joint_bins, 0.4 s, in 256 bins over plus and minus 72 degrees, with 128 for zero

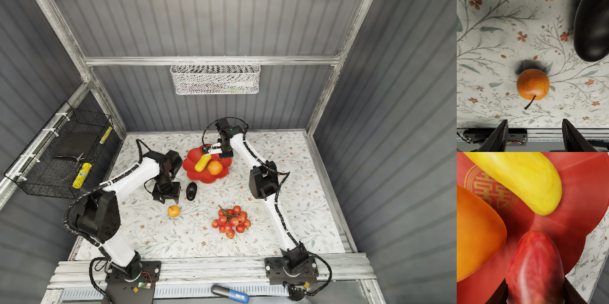R joints 25 151 148 -65 -4 -75, 525 -40 71, 30 22 -93, 93 16 34, 43. L joints -24 99 77 -76 4 -24, 247 183 98, -18 0 -98, 0 -100 0, 53. Camera -129 -63 893, 63 -1 -78, -2 -100 -1

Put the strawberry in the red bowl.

128 128 128 128 128 128 157 128 129 124 134 128 128 232
